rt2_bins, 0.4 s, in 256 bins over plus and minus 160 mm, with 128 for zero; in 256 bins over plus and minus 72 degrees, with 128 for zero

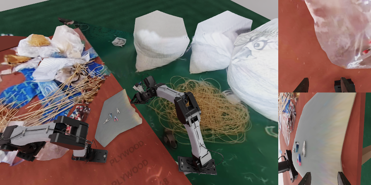R 354 91 59, -20 76 -62, 39 -52 -76, 39. L -26 540 139, -3 12 -99, 97 -23 -5, 49. Camera -147 28 940, 56 3 -83, 8 -100 2

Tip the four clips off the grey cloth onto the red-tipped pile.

0 124 134 113 128 128 128 145 128 128 128 128 128 128 117
